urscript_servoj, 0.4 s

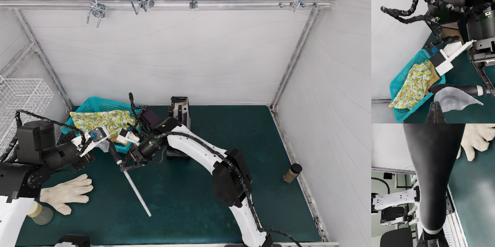R joints 46 123 115 -54 -62 16, 233 155 223, -48 77 -41, 43 -20 -88, 10. L joints -7 54 74 -54 18 53, 263 217 337, 74 -40 -54, -67 -51 -54, 0. Camera -127 -46 878, 65 -1 -76, -2 -100 1
servoj([0.7953, 2.1547, 2.0003, -0.9370, -1.0889, 0.2739]) # right
rq_move(228) # right
servoj([-0.1178, 0.9508, 1.2940, -0.9482, 0.3222, 0.9205]) # left
rq_move(255) # left

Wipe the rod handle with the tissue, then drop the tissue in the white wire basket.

servoj([0.7953, 2.1532, 2.0003, -0.9370, -1.0890, 0.2739]) # right
rq_move(255) # right
servoj([0.1784, 1.1488, 1.7425, -1.2116, 0.4165, 0.7962]) # left
